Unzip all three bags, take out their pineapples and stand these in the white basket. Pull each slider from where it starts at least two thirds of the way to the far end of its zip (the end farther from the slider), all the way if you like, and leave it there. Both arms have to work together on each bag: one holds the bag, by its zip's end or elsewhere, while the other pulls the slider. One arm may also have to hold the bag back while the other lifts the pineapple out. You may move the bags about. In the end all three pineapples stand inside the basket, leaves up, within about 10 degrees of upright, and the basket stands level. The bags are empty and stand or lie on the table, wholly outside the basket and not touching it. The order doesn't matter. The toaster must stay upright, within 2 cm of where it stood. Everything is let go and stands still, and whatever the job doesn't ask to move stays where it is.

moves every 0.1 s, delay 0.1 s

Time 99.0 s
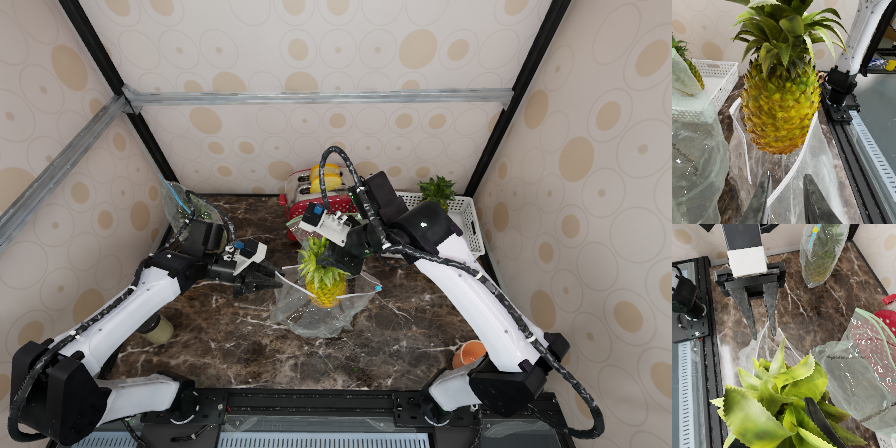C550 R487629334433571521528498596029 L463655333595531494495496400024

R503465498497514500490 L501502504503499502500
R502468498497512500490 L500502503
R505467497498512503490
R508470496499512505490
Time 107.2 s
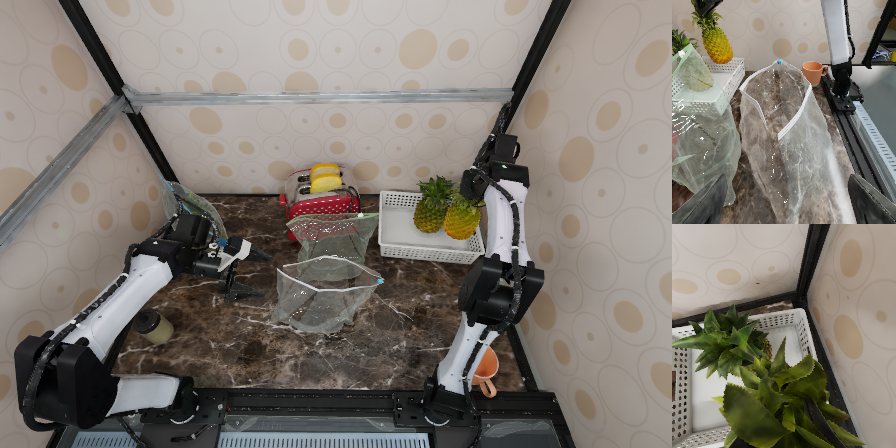C550 R594651401520576562596498471028 L454654336594532496496500400090

R508497498507502498490
R507496495506502498490
R507498494504501499490
R506498494503501499490
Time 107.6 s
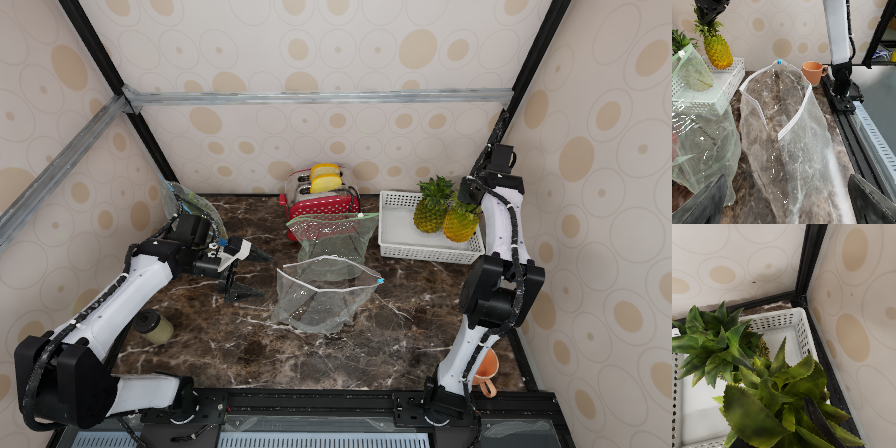C550 R595656402521574563595498470028 L454654336594532496496500400090

R506498493503501499490
R504498493
R504497492
R504495492
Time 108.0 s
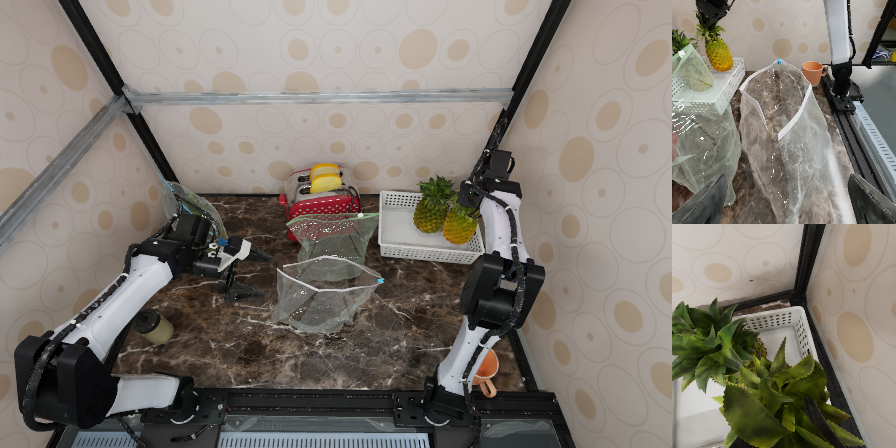C550 R596660402522574564595498469028 L454654336594532496496500400090

R504494492
R504492492
R503490492
R503489491
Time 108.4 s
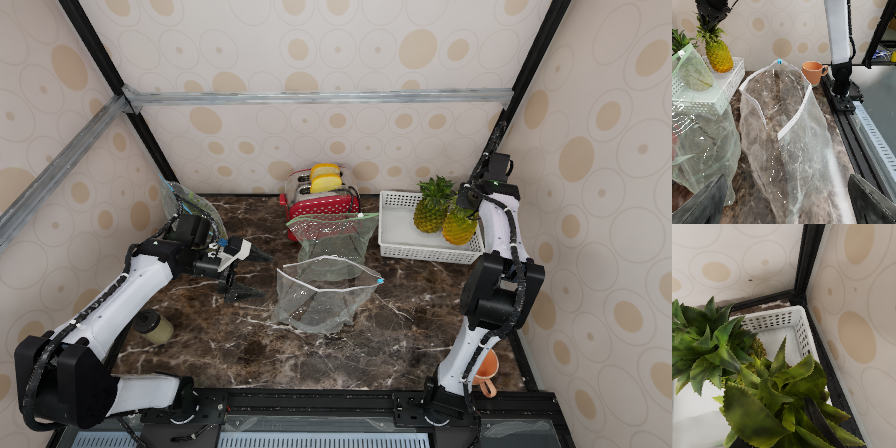C550 R596661403522573564595498469028 L454655336594533496496500400090

R503490490
R503490490
R503491490
R502491491
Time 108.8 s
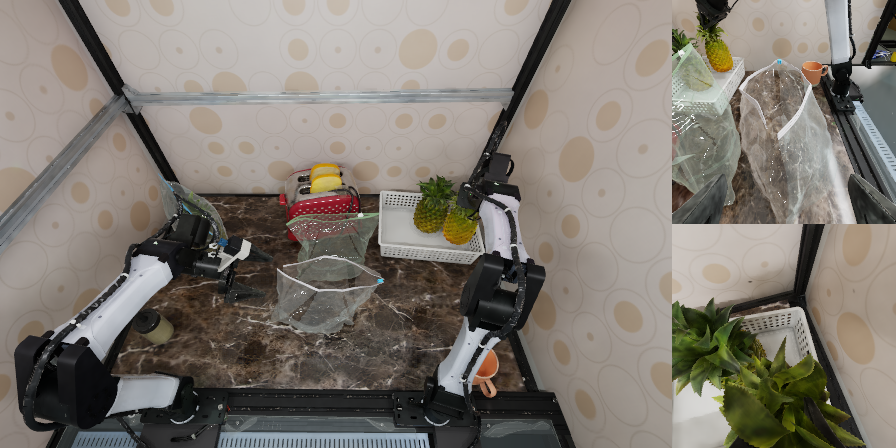C550 R596661402522573565595498469028 L454655336594533496496500400090

R501495494
R500501497
R499505499
R499506499
